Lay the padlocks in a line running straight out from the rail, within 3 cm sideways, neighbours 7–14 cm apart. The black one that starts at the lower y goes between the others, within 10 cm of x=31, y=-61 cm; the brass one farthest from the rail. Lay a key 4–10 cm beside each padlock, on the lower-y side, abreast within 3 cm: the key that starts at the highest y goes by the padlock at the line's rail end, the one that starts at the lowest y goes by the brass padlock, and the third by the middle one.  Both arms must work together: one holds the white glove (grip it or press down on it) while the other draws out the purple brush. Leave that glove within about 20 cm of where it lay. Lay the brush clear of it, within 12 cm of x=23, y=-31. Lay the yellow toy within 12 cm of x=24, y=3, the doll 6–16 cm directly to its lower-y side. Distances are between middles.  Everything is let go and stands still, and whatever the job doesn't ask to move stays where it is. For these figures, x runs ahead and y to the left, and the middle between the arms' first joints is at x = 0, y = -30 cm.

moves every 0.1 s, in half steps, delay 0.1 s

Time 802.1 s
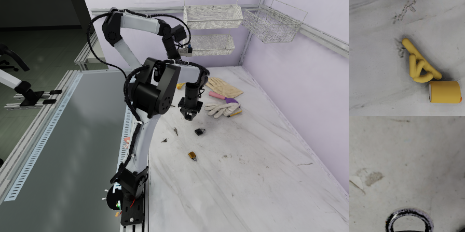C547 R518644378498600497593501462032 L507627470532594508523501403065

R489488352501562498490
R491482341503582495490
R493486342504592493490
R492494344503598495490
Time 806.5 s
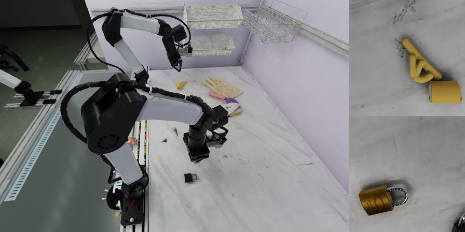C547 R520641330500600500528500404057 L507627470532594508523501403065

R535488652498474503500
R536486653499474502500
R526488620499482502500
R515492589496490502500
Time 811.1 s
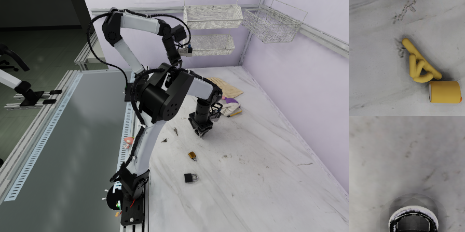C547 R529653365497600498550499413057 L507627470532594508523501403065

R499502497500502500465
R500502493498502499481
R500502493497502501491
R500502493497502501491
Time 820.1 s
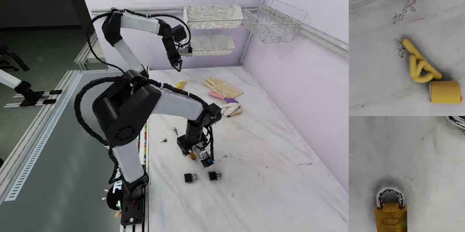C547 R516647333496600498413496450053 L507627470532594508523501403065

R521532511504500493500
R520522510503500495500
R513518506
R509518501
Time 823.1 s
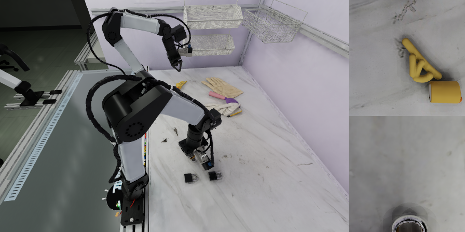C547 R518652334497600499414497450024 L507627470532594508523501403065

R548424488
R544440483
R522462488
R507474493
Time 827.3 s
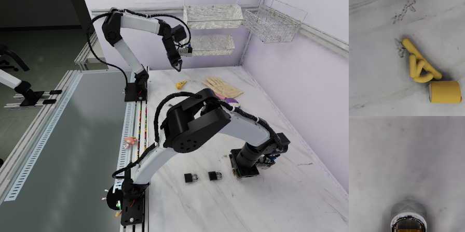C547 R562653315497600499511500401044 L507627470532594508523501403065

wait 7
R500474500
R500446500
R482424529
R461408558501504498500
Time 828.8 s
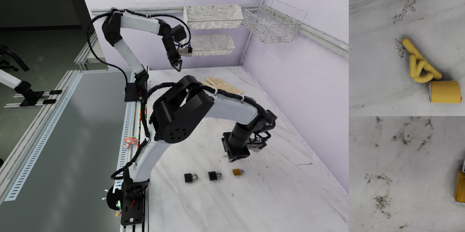C547 R553642330497600498511499401045 L507627470532594508523501403065

R398478625501528498500
R400480621501532498500
R403476624503534495500
R403474624503534495500
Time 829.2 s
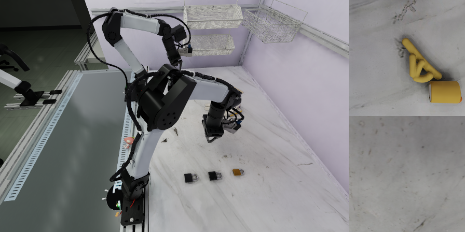C547 R536642352496600497505497400045 L507627470532594508523501403065

R405472625503534495500
R410472628505534496500
R413480632504534498500
R407492626499534502500
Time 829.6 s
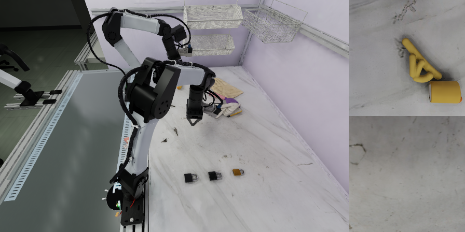C547 R520639374499600499495499400045 L507627470532594508523501403065

R405494622496532502500
R401492620496530502500
R403490616497528501500
R405488610496526502500
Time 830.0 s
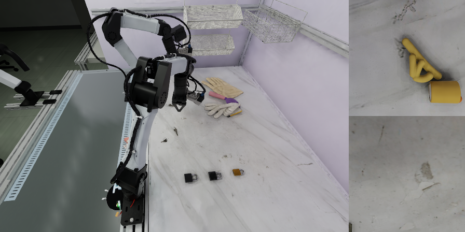C547 R505640397499600500485500401045 L507627470532594508523501403065

R423490581494522501500
R439492552493518503500
R466492509491514504500
R485490490491512504500
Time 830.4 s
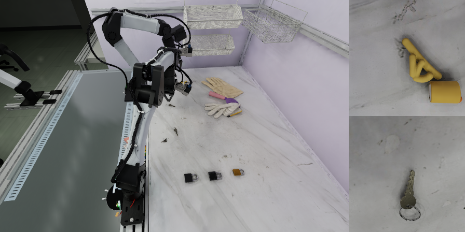C547 R493640414499600502478502402045 L507627470532594508523501403065

R493488484492508502500
R496490488494504501500
R495492492
R495494492
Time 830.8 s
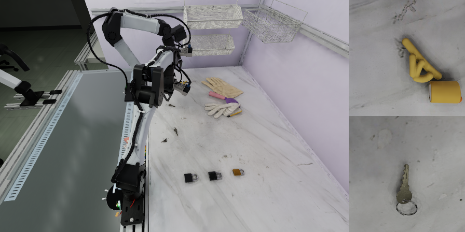C547 R492639414499600499475499403045 L507627470532594508523501403065

R496494495
R497496498
R497496501
R499496502
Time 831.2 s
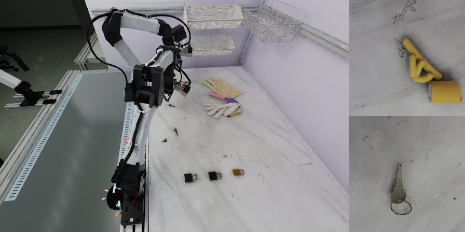C547 R492639413498600498474497403045 L507627470532594508523501403065

hold
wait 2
R494524506
R488546511
R488572511500498500500
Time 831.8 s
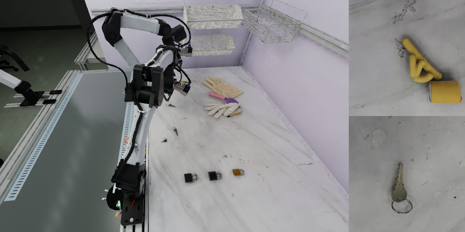C547 R492639413499600498474497403045 L507627470532594508523501403065

R493586512
R499574513
R503558514506500499500
R505536515508500498500
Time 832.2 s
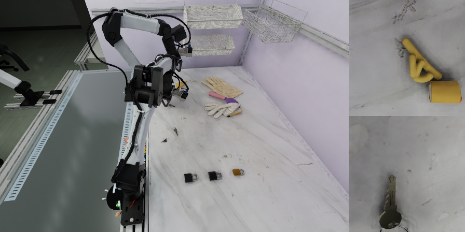C547 R490650413498600495475495403045 L507627470532594508523501403065

R503524511506500499500
R504516509
R504512509
R501512506
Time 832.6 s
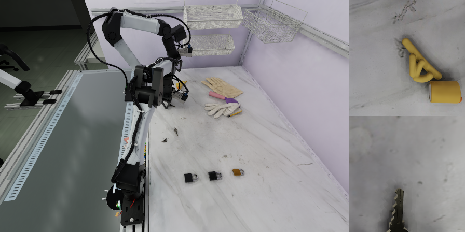C547 R490653414498600497475497403045 L507627470532594508523501403065

R502512504
R502512501
R502512501
R502512501
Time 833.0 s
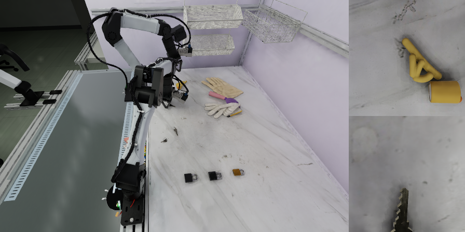C547 R490653414499600498475498403045 L507627470532594508523501403065

R501510498
R501510498
R499510497
R499510497
R499510497
R500510496
R500510496
R500510496
R500510496500500500495
R500510496499500502495
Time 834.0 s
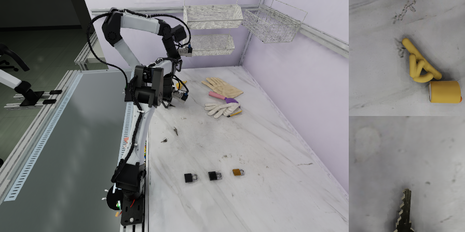C547 R490653415499600499475498403044 L507627470532594508523501403065

R499510494497500501495
R499510494497500501495
R500508493497500501495
R499508490494500501495
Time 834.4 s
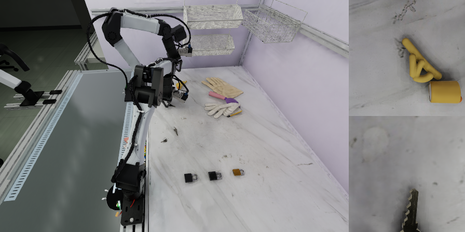C547 R491653415499600500475500403037 L507627470532594508523501403065

R498508492494500501495
R498508492494500501495
R498508492496500502495
R498508492496500502495
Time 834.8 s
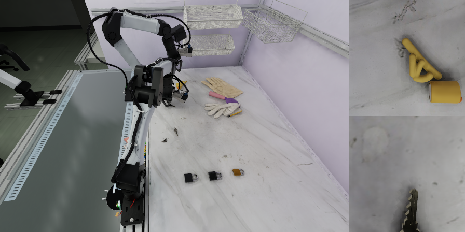C547 R491653415499600500475500403030 L507627470532594508523501403065

R498508492494500501495
R498508492494500501495
R498508492496500502495
R498508492496500502495
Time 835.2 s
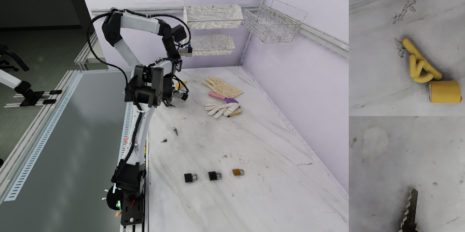C547 R491653415499600500475500403024 L507627470532594508523501403065

R498508492497500501495
R498508492497500501495
R498508492496500502495
R498488492494500501508
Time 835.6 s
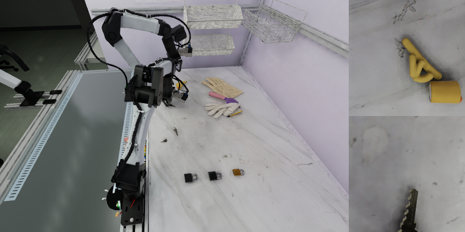C547 R491653415499600500475500403022 L507627470532594508523501403065

R500466493
R503442476
R504420460
R508418453
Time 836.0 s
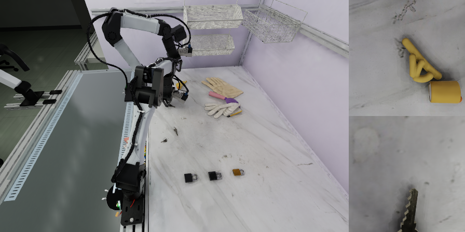C547 R490653414498600496475496403022 L507627470532594508523501403065

R510414454506500499500
R513418480514498497500
R516420505519498496500
R515426521522498495500
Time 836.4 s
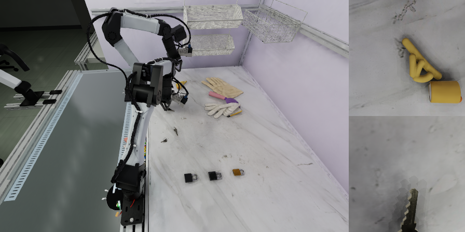C547 R489651404497599489476488404022 L507627470532594508523501403065

R514432523522498495500
R514434523522500495500
R513434525522500495500
R513436525519500496500
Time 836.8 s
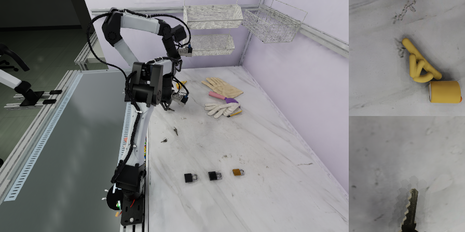C547 R489650404497599490476490403022 L507627470532594508523501403065

R510450518517500496500
R508470514511500497500
R503488507
hold
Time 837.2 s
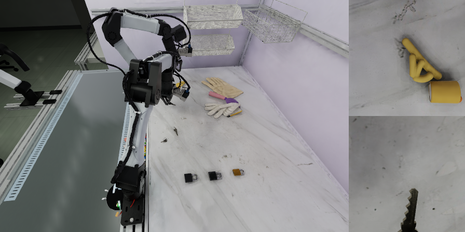C547 R491642407499600498476498403022 L507627470532594508523501403065

R499504502
R499504502
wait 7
R504502474
R509502449497498501500
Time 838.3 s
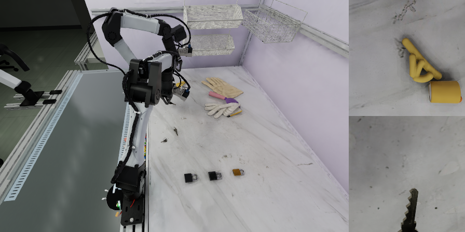C547 R491642407499600499476499403022 L507627470532594508523501403065

R516498399497494501500
R528484373503490499500
R533476358508486498500
R535478361511484497500
